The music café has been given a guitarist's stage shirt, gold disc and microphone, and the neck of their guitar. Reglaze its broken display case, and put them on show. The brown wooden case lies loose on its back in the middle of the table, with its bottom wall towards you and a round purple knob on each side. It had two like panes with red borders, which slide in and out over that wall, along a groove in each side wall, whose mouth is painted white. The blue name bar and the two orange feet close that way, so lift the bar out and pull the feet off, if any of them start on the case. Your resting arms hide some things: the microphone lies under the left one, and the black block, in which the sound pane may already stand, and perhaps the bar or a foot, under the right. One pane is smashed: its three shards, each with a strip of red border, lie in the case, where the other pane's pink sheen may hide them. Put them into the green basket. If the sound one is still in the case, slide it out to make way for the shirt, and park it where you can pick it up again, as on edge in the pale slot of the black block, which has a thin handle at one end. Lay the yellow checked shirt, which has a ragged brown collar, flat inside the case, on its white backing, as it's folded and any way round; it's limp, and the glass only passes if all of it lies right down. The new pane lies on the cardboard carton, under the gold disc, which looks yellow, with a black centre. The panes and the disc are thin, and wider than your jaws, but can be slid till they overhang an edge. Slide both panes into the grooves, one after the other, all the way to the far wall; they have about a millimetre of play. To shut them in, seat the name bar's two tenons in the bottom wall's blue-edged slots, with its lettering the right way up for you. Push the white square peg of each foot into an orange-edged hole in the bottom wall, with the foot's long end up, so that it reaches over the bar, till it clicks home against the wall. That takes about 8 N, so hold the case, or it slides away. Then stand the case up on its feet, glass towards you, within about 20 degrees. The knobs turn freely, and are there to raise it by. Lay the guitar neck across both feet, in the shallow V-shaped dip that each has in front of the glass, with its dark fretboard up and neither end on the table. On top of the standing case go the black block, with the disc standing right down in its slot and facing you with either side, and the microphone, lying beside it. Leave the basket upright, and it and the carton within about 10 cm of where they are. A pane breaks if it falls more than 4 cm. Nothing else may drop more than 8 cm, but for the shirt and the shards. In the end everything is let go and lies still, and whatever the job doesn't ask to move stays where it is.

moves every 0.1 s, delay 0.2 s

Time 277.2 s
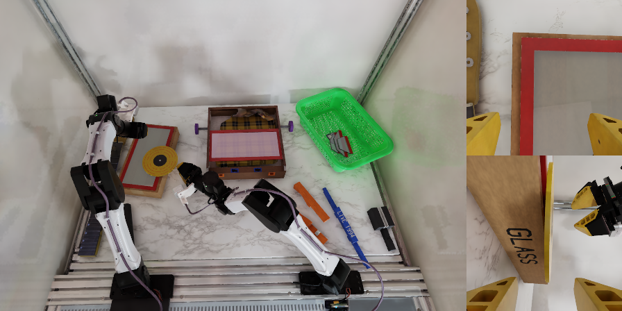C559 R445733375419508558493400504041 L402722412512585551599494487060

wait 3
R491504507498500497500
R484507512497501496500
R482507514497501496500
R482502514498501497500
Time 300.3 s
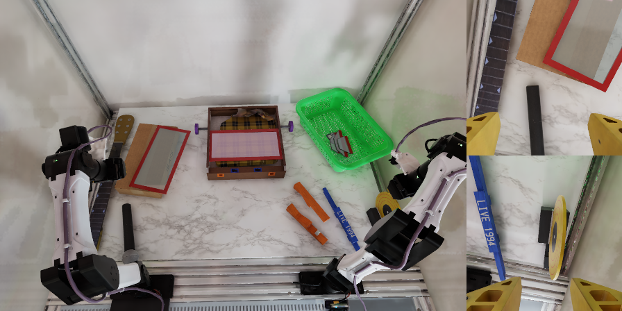C559 R623695333499600509596498529035 L403689347492591540598500520060

R483504533509490501500
R479503535510489501500
R472503539510486500500
R466502540511484501505
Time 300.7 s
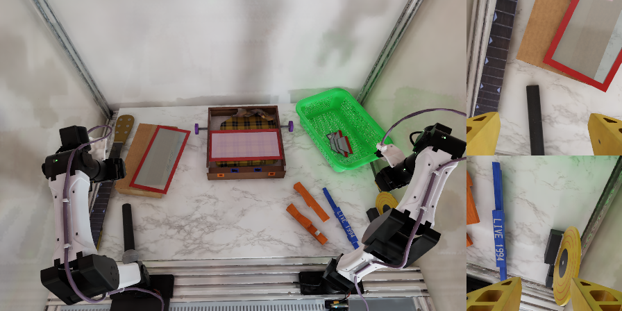C559 R616695340497599513592498538035 L403689347492591540598500520060

R466501538511484501505
R466501537511485501500
R464500535512485501500
R462499535512484501500
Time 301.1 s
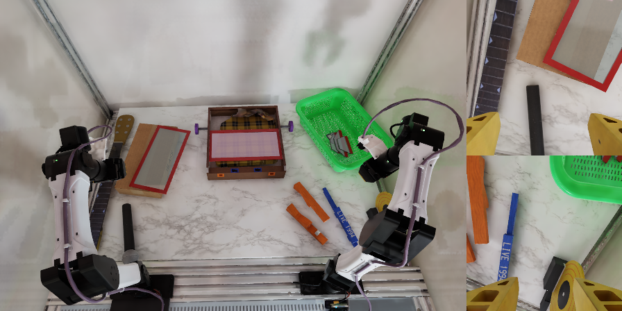C559 R604694350493598520584495554040 L403689347492591540598500520060

R461499534512484501500
R474502526509489501500
R473501525509489501500
R470501526510488500500
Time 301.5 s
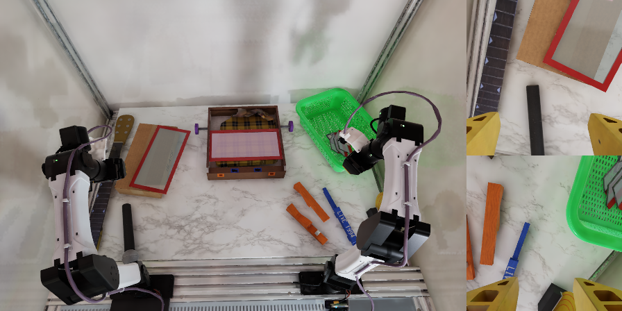C559 R593692357489596526575491565040 L403689347492591540598500520060

R462500530511485500500
R470501525510488500500
R471500525510489501500
R469499526511488501500
